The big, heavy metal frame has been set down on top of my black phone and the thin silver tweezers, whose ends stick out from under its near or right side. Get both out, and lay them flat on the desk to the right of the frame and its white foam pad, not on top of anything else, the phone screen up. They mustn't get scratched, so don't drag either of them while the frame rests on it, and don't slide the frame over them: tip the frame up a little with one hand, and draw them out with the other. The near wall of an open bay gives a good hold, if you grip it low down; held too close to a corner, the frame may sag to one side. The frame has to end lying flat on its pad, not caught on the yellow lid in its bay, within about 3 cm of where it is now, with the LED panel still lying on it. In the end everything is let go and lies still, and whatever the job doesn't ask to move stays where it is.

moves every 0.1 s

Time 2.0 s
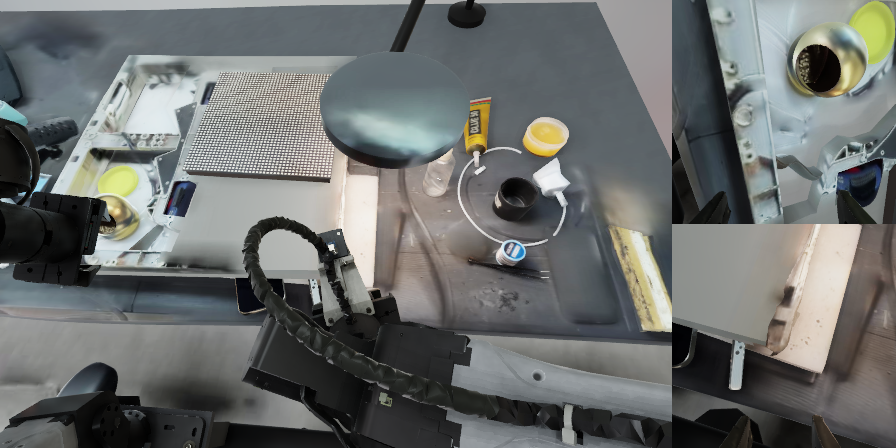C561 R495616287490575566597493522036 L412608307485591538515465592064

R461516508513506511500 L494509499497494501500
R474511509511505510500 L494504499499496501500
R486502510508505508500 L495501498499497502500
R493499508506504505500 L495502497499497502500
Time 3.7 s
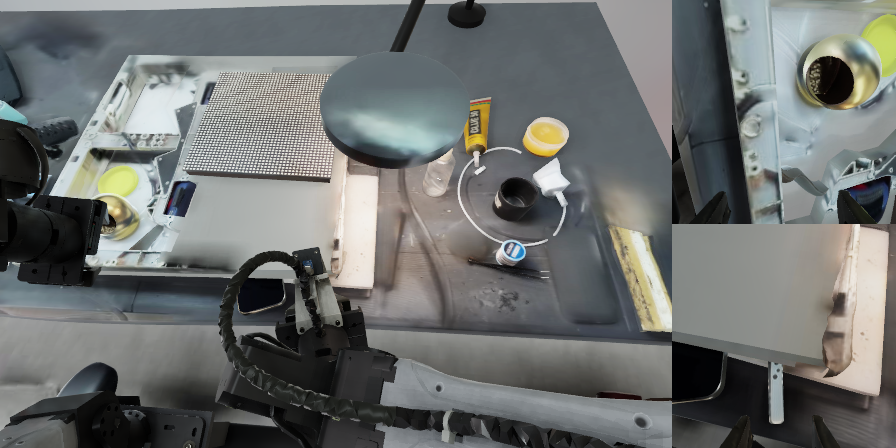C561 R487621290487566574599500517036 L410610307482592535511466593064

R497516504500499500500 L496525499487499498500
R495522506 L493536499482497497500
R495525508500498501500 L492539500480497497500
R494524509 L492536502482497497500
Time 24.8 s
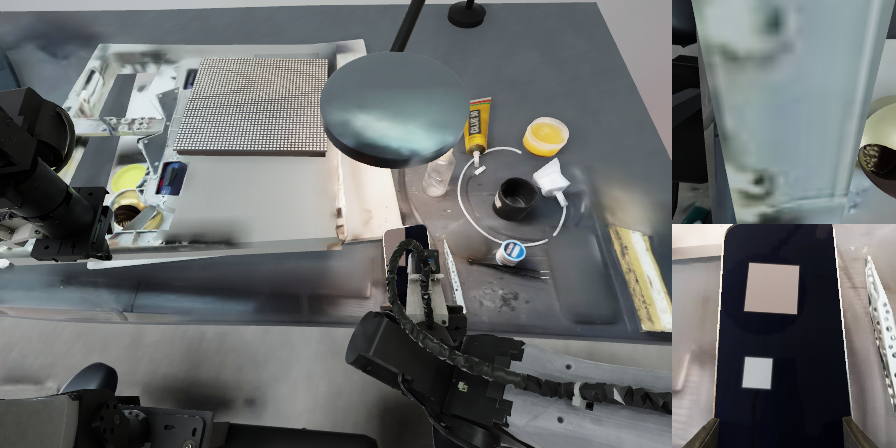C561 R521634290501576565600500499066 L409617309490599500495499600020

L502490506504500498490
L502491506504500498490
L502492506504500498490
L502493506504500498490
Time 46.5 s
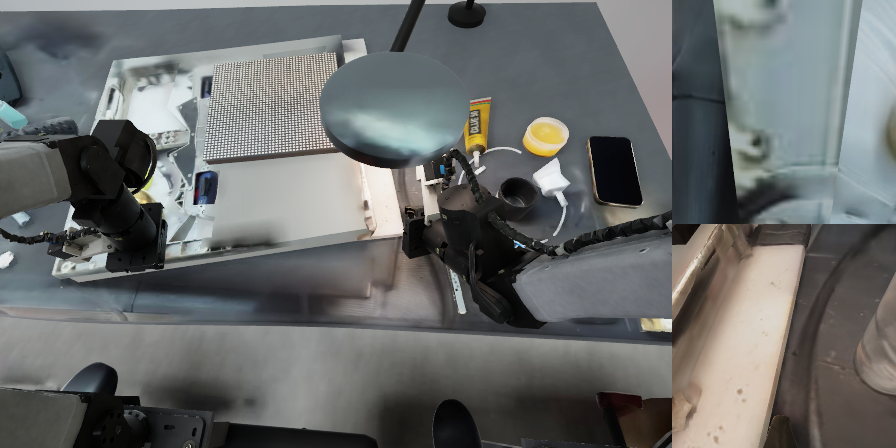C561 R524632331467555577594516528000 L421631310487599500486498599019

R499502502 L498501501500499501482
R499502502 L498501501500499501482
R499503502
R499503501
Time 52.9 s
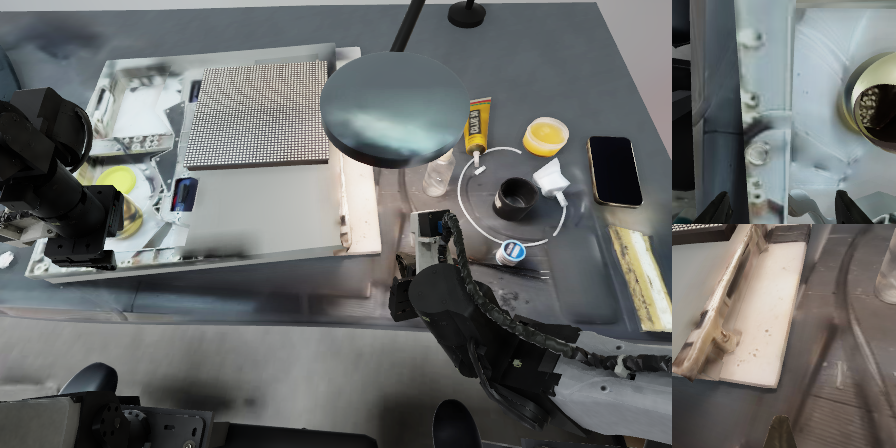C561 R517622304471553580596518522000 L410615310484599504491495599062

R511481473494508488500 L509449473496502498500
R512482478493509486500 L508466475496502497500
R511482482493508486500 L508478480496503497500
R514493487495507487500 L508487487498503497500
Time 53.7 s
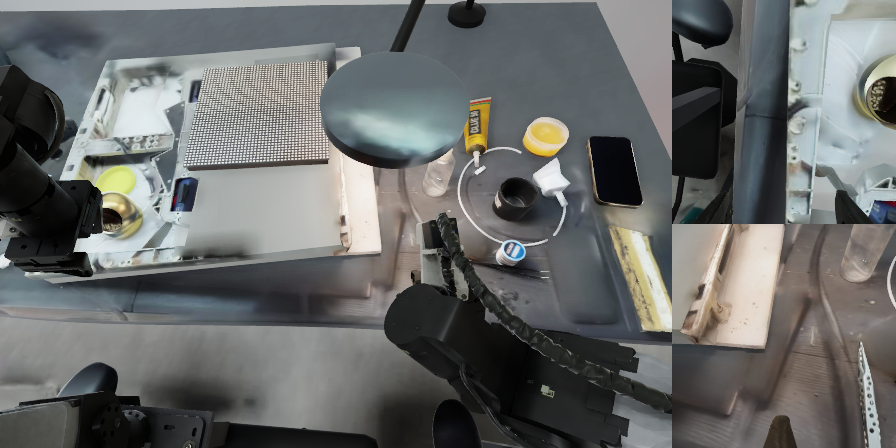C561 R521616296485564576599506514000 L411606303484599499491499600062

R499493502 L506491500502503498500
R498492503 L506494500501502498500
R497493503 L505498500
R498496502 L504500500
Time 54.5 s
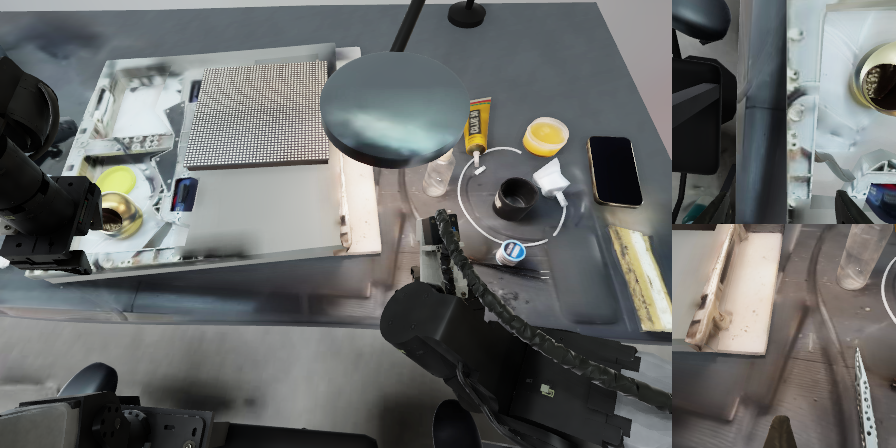C561 R520614296487562577599506513000 L413604303486599501493498600062

hold
R500501500500500499540
R500501500500500499540
R500501500500500499540
R500501500500500500540
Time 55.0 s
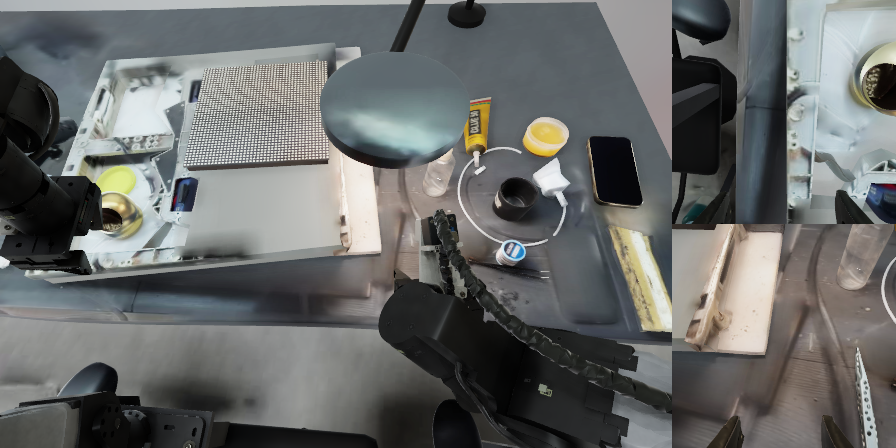C561 R520614296487562577599505513056 L413604303486599501493498600062

R500501500500500500540
R500500500500500500527
R500500500500500500511
hold
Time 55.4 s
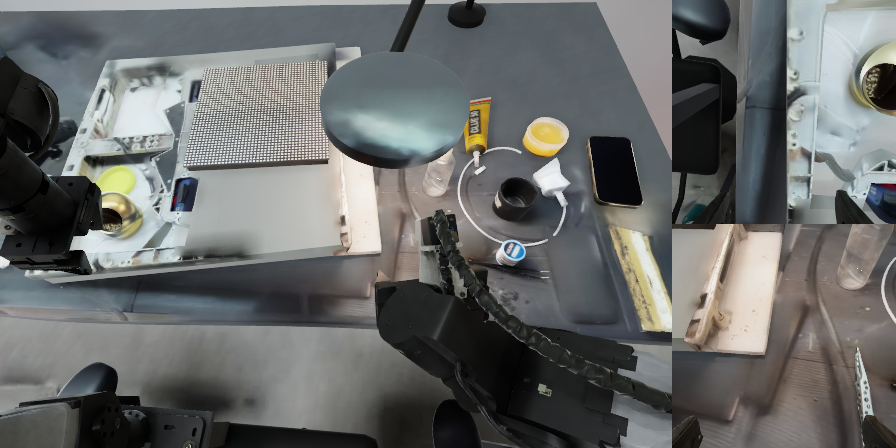C561 R520614296487562577599505513092 L413604303486599501493498600062

hold
hold
hold
hold
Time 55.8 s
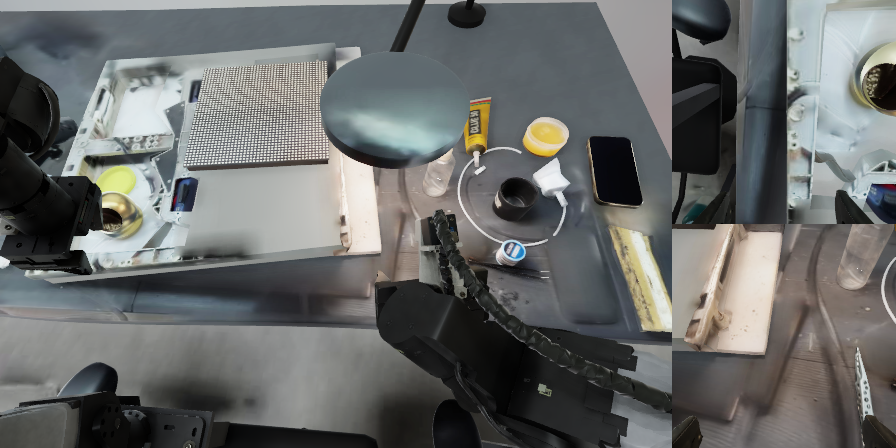C561 R520614296487562577599505513092 L413604303486599500493499600062

hold
hold
hold
hold
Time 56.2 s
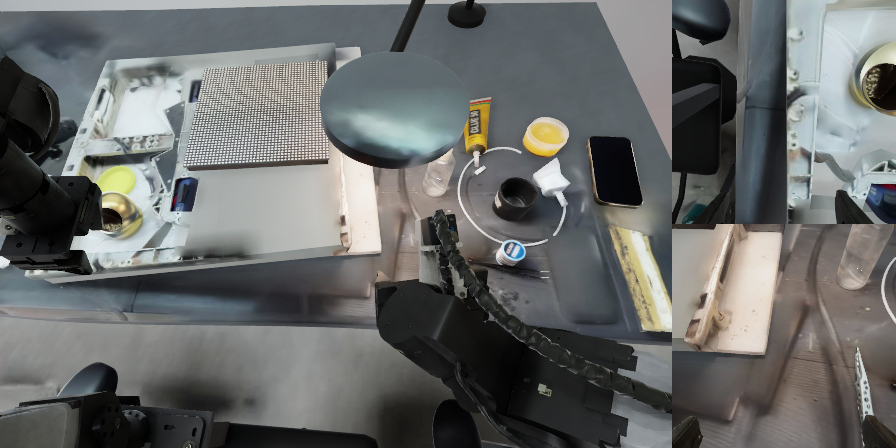C561 R520614296487562577599505513092 L413604303486599501493498600062

hold
hold
hold
hold
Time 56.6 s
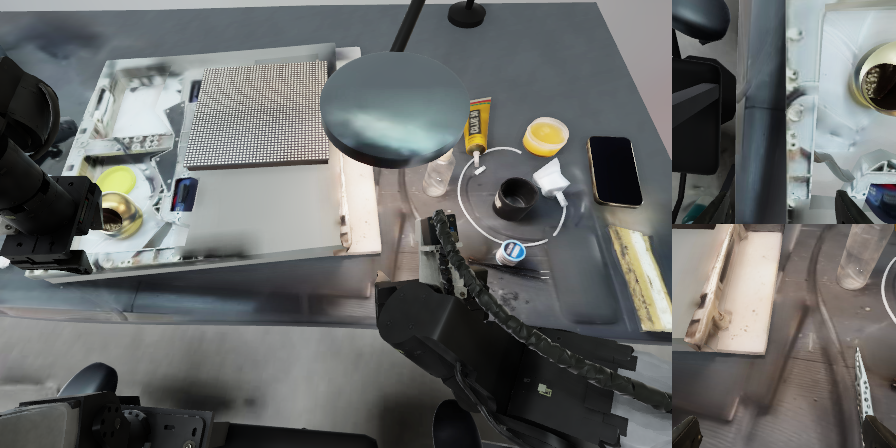C561 R520614296487562577599505513092 L413604303486599501493498600062

done
